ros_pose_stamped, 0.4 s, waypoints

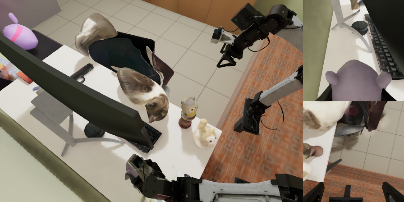R 273 -272 297, 43 1 -90, 2 -100 -1, 95. L 460 284 161, 83 -20 -53, -29 -95 -9, 55. Camera 354 380 852, 20 -49 -85, -93 -37 0
right_pose: {position: {x: 0.2733, y: -0.2723, z: 0.2967}, orientation: {x: -0.976, y: -0.008, z: -0.218, w: 0.004}}
right_gripper: {position: 0.0946}
left_pose: {position: {x: 0.4601, y: 0.2844, z: 0.1615}, orientation: {x: 0.861, y: -0.147, z: 0.485, w: 0.032}}
left_gripper: {position: 0.0550}

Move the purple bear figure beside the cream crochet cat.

right_pose: {position: {x: 0.2732, y: -0.2722, z: 0.2968}, orientation: {x: -0.976, y: -0.008, z: -0.218, w: 0.005}}
left_pose: {position: {x: 0.3758, y: 0.2167, z: 0.2033}, orientation: {x: 0.846, y: -0.154, z: 0.510, w: 0.027}}
left_gripper: {position: 0.0442}
